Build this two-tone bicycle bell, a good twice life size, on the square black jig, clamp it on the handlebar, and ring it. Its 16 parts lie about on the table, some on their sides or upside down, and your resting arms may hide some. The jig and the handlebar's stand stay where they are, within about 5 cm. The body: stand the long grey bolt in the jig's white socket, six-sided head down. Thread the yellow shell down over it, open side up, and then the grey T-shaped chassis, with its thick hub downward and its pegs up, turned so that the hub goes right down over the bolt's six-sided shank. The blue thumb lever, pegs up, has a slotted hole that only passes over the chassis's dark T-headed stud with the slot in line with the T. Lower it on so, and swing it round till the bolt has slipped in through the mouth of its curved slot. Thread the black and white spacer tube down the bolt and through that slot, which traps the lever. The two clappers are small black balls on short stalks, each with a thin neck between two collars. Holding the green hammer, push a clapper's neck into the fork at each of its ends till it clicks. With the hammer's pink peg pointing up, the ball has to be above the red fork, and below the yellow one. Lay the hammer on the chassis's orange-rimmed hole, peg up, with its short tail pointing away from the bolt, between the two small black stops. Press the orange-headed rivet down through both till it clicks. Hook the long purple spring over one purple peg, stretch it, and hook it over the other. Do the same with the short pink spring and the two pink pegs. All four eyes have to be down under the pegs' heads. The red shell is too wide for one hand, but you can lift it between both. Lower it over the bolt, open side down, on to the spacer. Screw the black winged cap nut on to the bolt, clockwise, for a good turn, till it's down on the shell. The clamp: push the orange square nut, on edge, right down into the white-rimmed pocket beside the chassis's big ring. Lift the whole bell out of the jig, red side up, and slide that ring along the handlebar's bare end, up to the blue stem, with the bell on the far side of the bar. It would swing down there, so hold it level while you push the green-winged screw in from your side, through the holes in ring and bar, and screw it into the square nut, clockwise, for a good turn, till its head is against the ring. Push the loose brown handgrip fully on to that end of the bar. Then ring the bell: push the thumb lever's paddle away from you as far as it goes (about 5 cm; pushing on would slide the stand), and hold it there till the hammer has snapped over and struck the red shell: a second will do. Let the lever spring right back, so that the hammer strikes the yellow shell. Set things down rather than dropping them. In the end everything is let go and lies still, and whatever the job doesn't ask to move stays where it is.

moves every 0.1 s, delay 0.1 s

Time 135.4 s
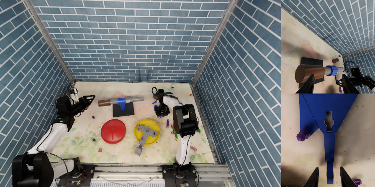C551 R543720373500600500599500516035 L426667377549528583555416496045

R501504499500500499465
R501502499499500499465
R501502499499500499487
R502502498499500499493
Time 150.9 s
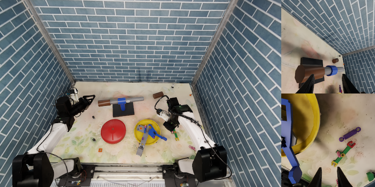C551 R550693341493599513570496572025 L426667377549528583555416496045

R505497546510503504506
R506497548511503505506
R509498555512505505500
R507498545510503504500
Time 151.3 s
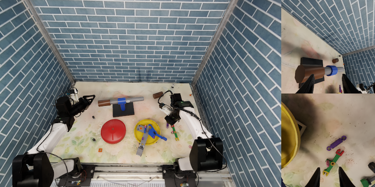C551 R553695352491598519575494566031 L426667377549528583555416496045

R506498545510503504500
R507497548511504504500
R509498554512506505500
R507498546510505504500
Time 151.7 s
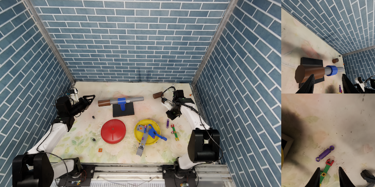C551 R556696364488596526579493561031 L426667377549528583555416496045

R507497546511506504507
R508496549511506504507
R511497555512508505500
R509497547510506504500
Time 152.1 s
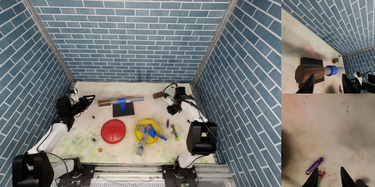C551 R559698375487594532583492555037 L426667377549528583555416496045

R509498546510507504500
R509497548511507504500
R512498555512508505500
R510497546510507504500
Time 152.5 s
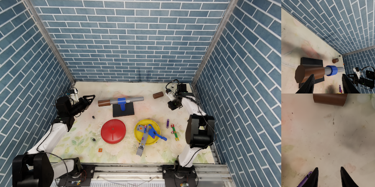C551 R563699386486591539587492549037 L426667377549528583555416496045

R510497547510507504506
R510496549511507505506
R512497555512508505500
R511499545510507504500
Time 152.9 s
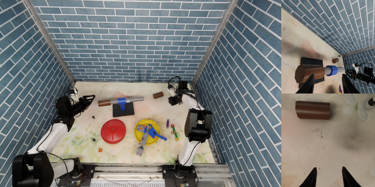C551 R566700398486588546591493542043 L426667377549528583555416496045

R511499545510507504500
R511497548511508504500
R513497556512509505500
R512497546510507504500
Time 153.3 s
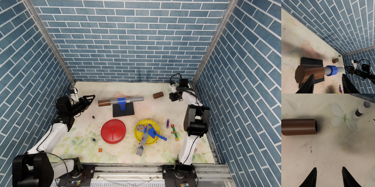C551 R570702412486584553594495533043 L426667377549528583555416496045

R512498545510507504505
R512498546510508504505
R513498552512508504500
R512499544510507504500
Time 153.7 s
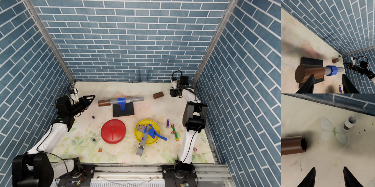C551 R572703422487580558596496527047 L426667377549528583555416496045

R511500538509507504500
R510498535508506503500
R509496534509505502500
R509497530508505502500
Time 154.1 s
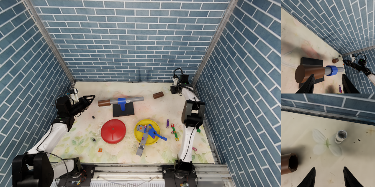C551 R575704431488577563598499520047 L426667377549528583555416496045

R508498525507504502500
R508498523506504501500
R508498522506503501500
R507498520506503500500
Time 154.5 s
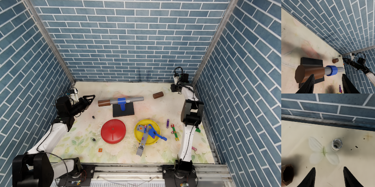C551 R576705436489575566599500517047 L426667377549528583555416496045

R507499519505503500500
R507500519505503500500
R507499517505502500500
R506501512504502500500
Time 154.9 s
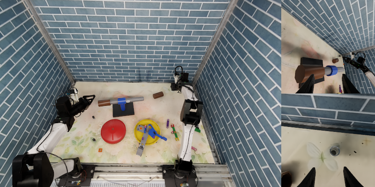C551 R577704439489573568599501515047 L426667377549528583555416496045

R505501509503502500500
R505500509503501499500
R504500509504501499500
R504500509504501499500
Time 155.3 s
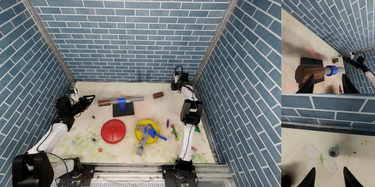C551 R578704440489573568599501514047 L426667377549528583555416496045

R504500508503501499500
R504500506
R503499505
R502497503
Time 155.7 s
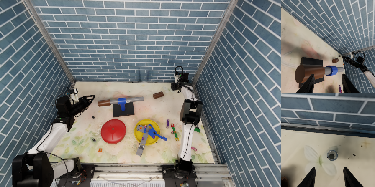C551 R578705441490571569599501514047 L426667377549528583555416496045

R501497502
R501498500
hold
hold
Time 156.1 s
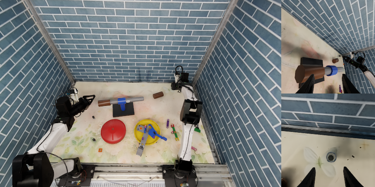C551 R579705442490571570599500514047 L426667377549528583555416496045

R501506506
R501511510
R501515513
R500519509
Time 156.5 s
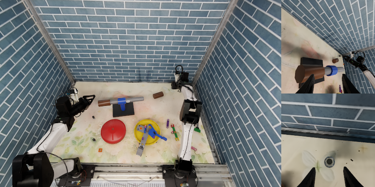C551 R579705446491569572599499513047 L426667377549528583555416496045

R500518505497500500500
R499513501497500500500
R498511500497500500500
R498509502
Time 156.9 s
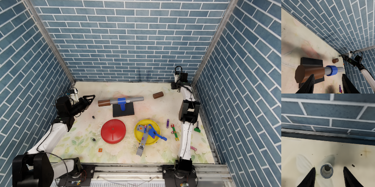C551 R580709448491569572599499513047 L426667377549528583555416496045

R498511503
R498514502497499501500
R497515499496499501500
R497513497496499501500
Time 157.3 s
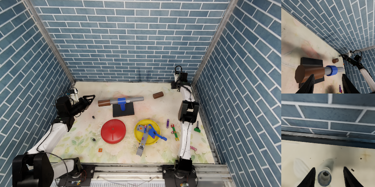C551 R580710451492568573599498513047 L426667377549528583555416496045

R496509496496499501500
R497506496497499501500
R497505497497499501500
R497506496497499501500
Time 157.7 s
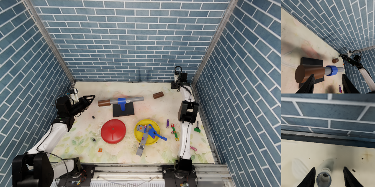C551 R580711451492569572599499513047 L426667377549528583555416496045

R497505497
R497505497
R498504498
R499502499
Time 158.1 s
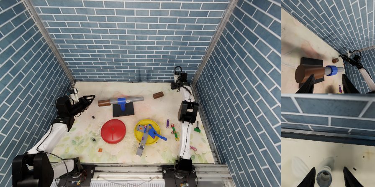C551 R580712450491570570599499513047 L426667377549528583555416496045

hold
hold
hold
hold
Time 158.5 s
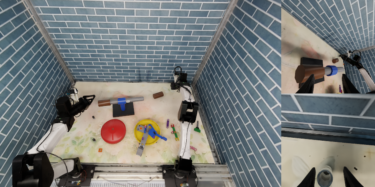C551 R580712450491571570599500513047 L426667377549528583555416496045

hold
hold
R500500500500500499460
R500500500500500499460
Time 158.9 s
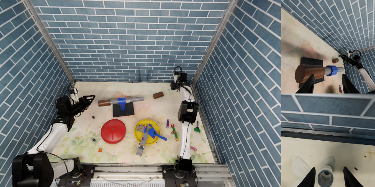C551 R580712450490571570599500513026 L426667377549528583555416496045

R500500500500501500474
R501500500500501500480
R501500500500501500480
R501500500500501499480
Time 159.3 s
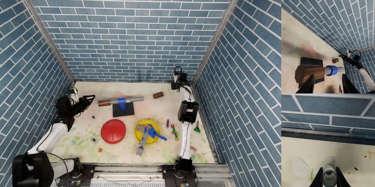C551 R580712450490571570599500513021 L426667377549528583555416496045

R501491500
R501481500
R501472500
R501466500
R501478498
R500494496
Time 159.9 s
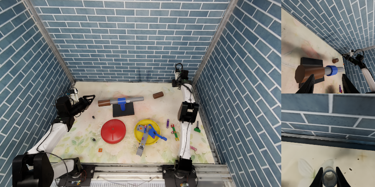C551 R580703451491568572599499513021 L426667377549528583555416496045

R500508494495500500490
R500512495495500500490
R500507497
R500500498
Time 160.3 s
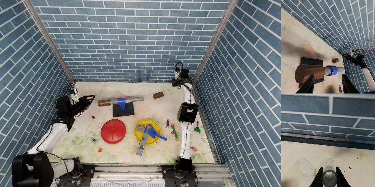C551 R580703450491571570599500513021 L426667377549528583555416496045

R501496499
R501496500
R501496501
R501496501
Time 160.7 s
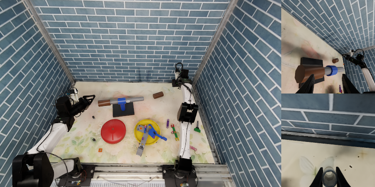C551 R580704450491571569599500513021 L426667377549528583555416496045

R501496501
hold
R500503500
R500504500
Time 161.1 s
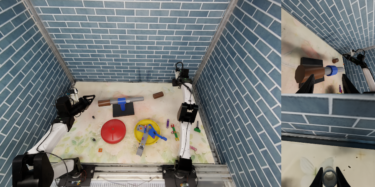C551 R580702450491571570599500513021 L426667377549528583555416496045

R500503500
R500503500
R500503500
R500503500
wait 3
